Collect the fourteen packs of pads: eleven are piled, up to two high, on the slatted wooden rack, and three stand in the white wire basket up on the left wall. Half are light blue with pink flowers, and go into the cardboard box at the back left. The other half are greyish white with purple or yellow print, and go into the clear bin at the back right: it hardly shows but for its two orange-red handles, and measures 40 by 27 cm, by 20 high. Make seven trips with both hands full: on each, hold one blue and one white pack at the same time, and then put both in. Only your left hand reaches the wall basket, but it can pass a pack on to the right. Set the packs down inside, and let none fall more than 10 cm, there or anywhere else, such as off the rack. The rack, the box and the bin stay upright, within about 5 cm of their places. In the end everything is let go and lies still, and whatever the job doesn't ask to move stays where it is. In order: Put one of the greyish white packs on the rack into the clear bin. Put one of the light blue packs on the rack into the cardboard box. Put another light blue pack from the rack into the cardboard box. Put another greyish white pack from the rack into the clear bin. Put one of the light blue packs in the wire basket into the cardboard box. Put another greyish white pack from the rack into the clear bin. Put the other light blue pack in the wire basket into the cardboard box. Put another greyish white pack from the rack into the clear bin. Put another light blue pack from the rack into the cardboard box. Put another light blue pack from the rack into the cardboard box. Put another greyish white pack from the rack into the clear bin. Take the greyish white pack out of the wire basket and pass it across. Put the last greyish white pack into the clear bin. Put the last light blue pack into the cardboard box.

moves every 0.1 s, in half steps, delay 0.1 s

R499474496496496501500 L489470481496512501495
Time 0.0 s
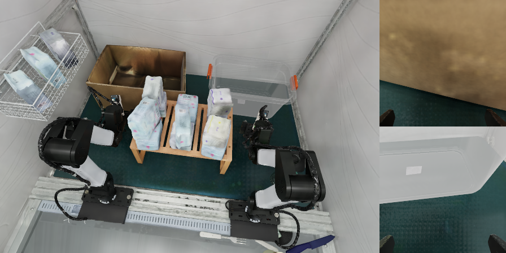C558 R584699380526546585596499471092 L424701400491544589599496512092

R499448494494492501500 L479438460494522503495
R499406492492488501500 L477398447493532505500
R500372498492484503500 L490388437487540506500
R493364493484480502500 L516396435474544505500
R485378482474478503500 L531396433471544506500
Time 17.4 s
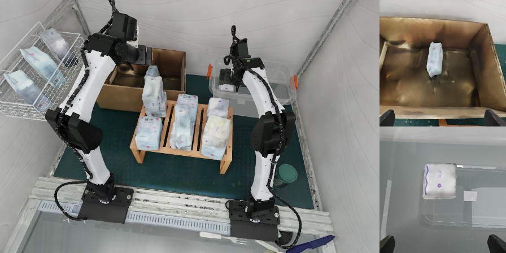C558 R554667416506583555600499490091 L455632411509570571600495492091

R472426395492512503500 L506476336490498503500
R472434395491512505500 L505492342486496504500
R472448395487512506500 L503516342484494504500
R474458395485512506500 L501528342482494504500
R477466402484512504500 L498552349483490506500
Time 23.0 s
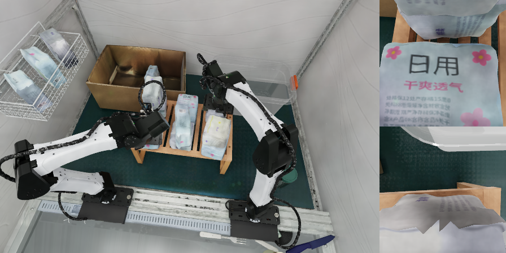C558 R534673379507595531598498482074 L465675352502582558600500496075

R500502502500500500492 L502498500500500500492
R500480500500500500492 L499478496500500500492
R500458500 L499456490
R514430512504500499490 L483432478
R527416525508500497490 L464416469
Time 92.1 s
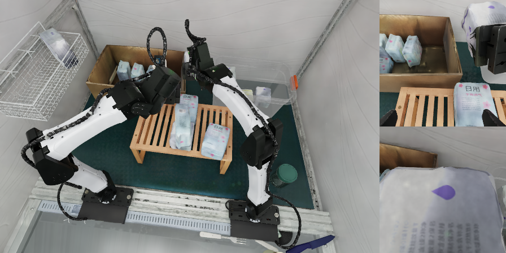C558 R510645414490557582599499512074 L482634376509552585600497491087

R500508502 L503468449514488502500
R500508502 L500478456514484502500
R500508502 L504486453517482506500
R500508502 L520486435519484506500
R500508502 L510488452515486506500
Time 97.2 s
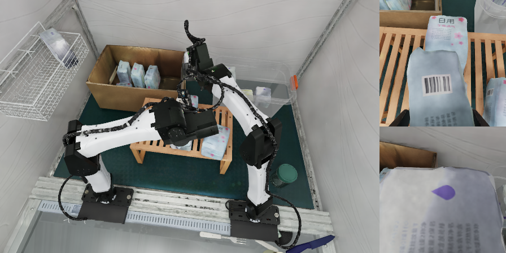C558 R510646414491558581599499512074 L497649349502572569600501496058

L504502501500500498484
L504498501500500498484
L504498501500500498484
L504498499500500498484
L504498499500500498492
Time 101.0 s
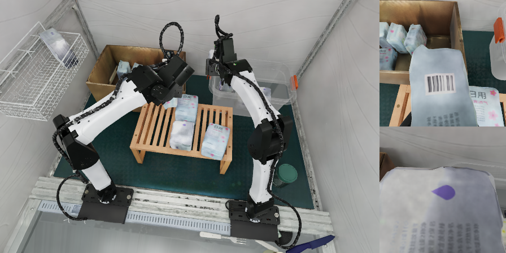C558 R539651423502562578600498498074 L484640387499565576600505498045

R616534507486508502490 L516490653504526487490
R616544507486506502490 L514486653508524485490
R614558507484506502490 L512494650510524483490
R610572511482506502490 L510500648512522482490
R607590514480506503490 L510524638512522484490
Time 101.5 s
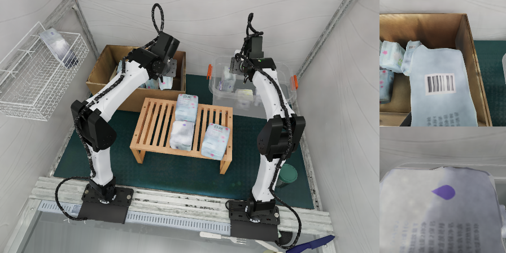C558 R566653426510565575599500488074 L478647417502568573600505493045

R601602517478506501490 L509540630512520484490
R599606517480504503490 L512564603510520485490
R599600515482504502490 L514578587508520485490
R595590516486504504490 L518594572502518486490
R591584520488502504490 L523606568494518489490
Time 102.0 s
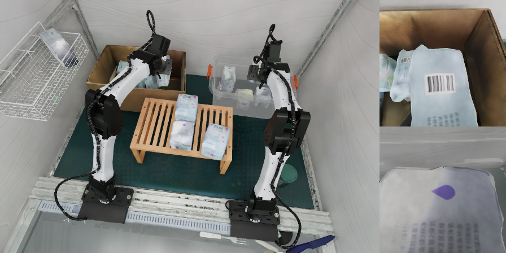C558 R590671428516575565598498478074 L473667437506572570599504488045

R574574522492500503490 L529606567489514489490
R560566524495500505490 L531600563485512492490
R539560521 L532568556491510491490
R527556521 L528546545493510491490
R514554516 L522530531497508490490
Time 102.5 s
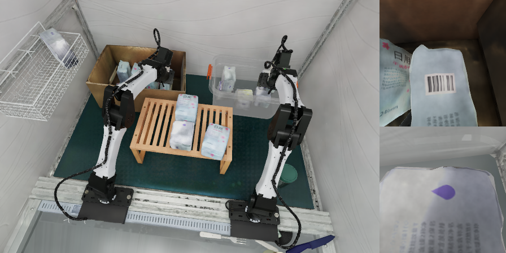C558 R605685431518579558597498474074 L475695446506581558599504485045

R508554513500496502490 L520526526501506490490
R501560508 L517524518503506490490
R499568504496496503490 L517520518505506489490
R498568498494496503490 L517520520507506489490
R496562497496496503490 L515522520507506489490
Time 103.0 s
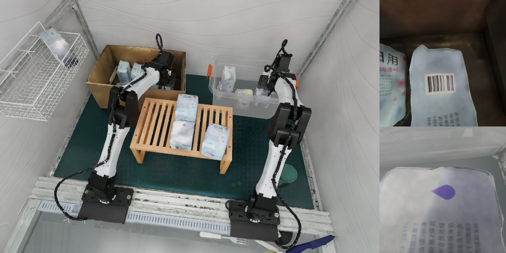C558 R607691433518578560597498474074 L476703448506583555599504484045

R496546499 L515514518507506489490
R496536499 L514508516505506489490
R496528499 L511508511503506490490
R496528497 L511508509503504492490
R495530495497498504519 L511508509501504492524
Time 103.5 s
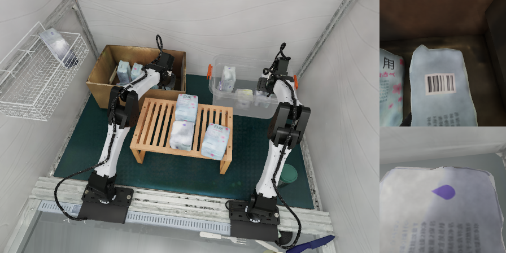C558 R607694434518578560597497475074 L476704449507582557599503484045

R495530493495498505518 L511508507501504492524
R495528493495498505513 L509506505499504492517
R497522494 L507500507501504494500
R499518494 L505496505
R499514496 L505494505
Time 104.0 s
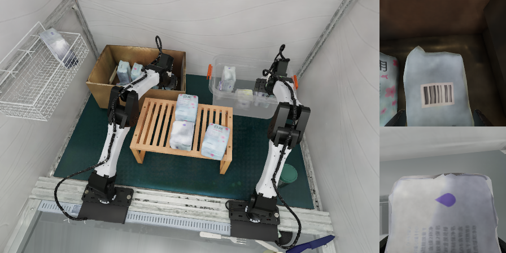C558 R606696433516578560597499476091 L477706450511582556598500482068

R502506498 L504494503
L502496502
R499480492 L499480496
R496460486 L499462490
R495436478 L498440482
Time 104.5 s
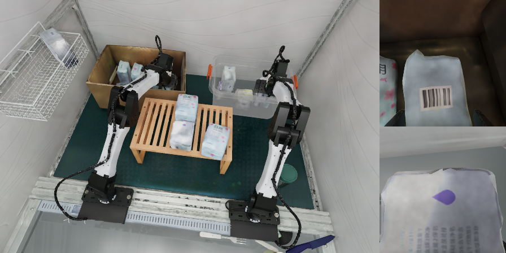C558 R607698433516579559597499476091 L477706450512581557598499481068

R492410473 L497420476
R493390475 L497404476
R495370478510500497500 L499386480506500499500
R496378488514500496500 L500392488510498497500
R497400490512500496500 L501406494510498497500
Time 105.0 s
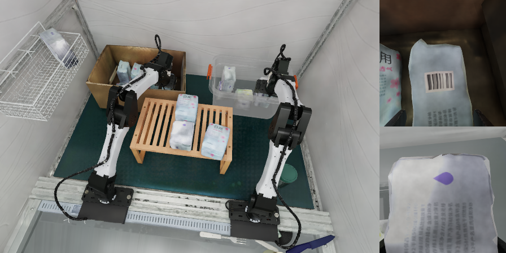C558 R606694429515582555597499476091 L476703447510584554598500481068

R497426494510500497500 L499426492508498497500
R499438494508500497500 L499438494506498499500
R499438496508500497500 L499438494508498497500
R500438498508500497500 L499438496508498497500
R500440500510500497500 L500440498510498497500
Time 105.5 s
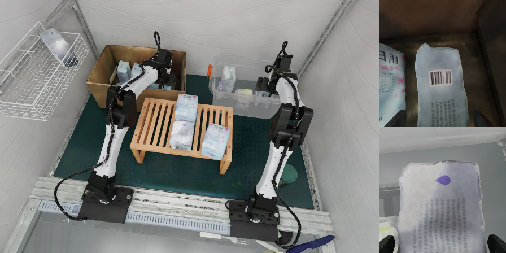C558 R605690428515582556597499476091 L476699447511583554598500481068

R500448500510500497500 L500454500508498499500
R500472500 L500478502
R500496500
R500514502 L502516498
R500516502 L502516498
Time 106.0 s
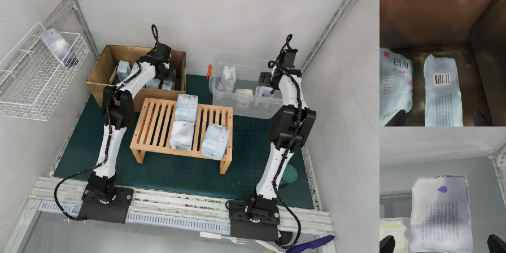C558 R605681428516578560597499476091 L476690447511580558598499482068

R500516502 L502516498
R500516502 L502516500
R500516502 L500516500
R500516502 L500516500
R500514502 L500514500
R500514500 L500514500
R500514500 L500514500
R500514500 L500514500
R500512500 L500514500
R500510500 L500514500
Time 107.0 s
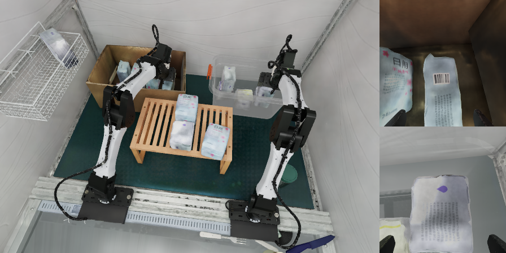C558 R605682428516579560597499476091 L476690447511580558598500482068

R500504500 L500512500
L500508500
hold
hold
hold
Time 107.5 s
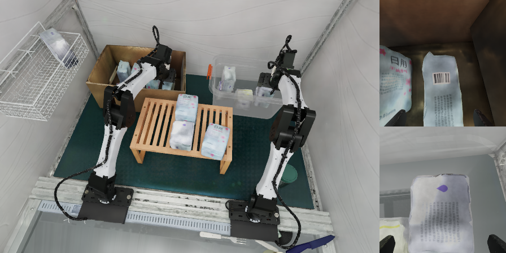C558 R605682428516579559597499476091 L476692447511581558598500482068

R497486494 L496464484
R496470488 L494426471502502498500
R489450479 L483392436505506495524
R484432472 L475354404513512492524
R469414462 L482326381522516487513
R456396455508498499500 L501310385532518484500
R441390449510498497500 L538332390528516486500
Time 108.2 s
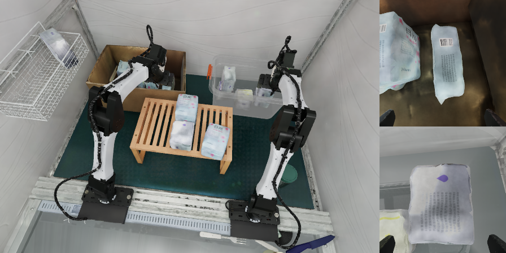C558 R604681425515581556597499476091 L471680430512582556598500480091

R432402443508498499500 L564366389517514490500
R432426441504500499500 L585406384505510495500
R433446438502500500500 L580434372496504501500
R435454438 L567444366496500503500
R437452438 L556438363500498502500
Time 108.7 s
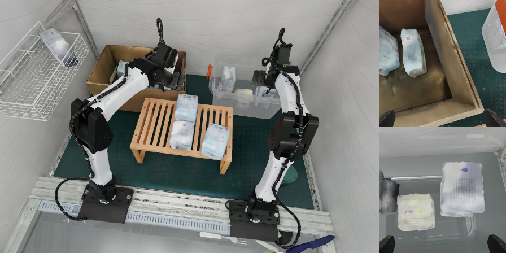C558 R591669417514579559598498481091 L488661407522577560595498468091

R442446443506504501500 L552432364
R446446445506504501500 L550438362504494499500
R455452448506504501500 L550450364502494500500
R459458449504504501500 L549456368500494500500
R463466452504506499500 L548456373500492500500
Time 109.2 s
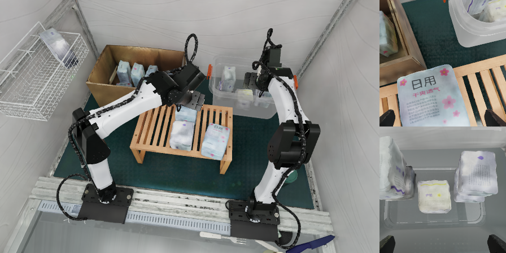C558 R580664409513579561598497483091 L506656379523579557593500462091

R466468454504506499500 L550460376500490500500
R470468456504506499500 L547484385496488503500
R474468459504506501500 L542508391493488507500
R479468460504506501500 L529520411491486509500
R479470462502506502500 L520518427491484509500
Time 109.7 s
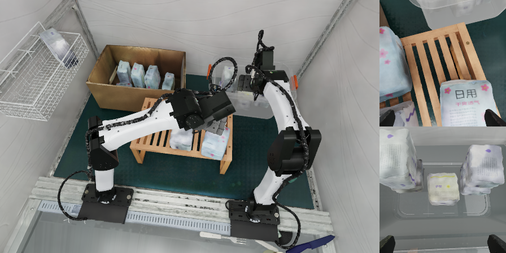C558 R573662404513578561598497483091 L523653352526580555592497460091

R481474464 L509514446491484509500
R481476466 L502510457491484509500
R485476466 L494508469491486509500
R487476465 L491506475493486511500
R492476471 L482502486495490511500
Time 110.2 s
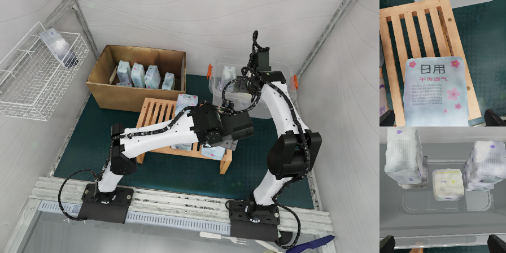C558 R569661401513578561598497483091 L530657341521584551594497466091

R497476474 L479498493497494508500
R499478478 L473496497499496508500
R501480480 L476492499499496506500
R501478480 L478490499501498506500
R499478480 L480490501
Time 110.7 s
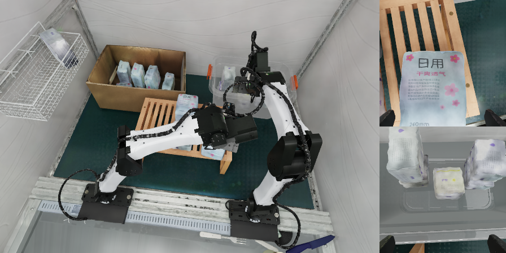C558 R568660400513578561598497482091 L530658339518585550595499468091

R500480482 L484490500
R500488488 L488488502
R501500496 L492490501
R502508500 L496490503
R500508502 L498490502
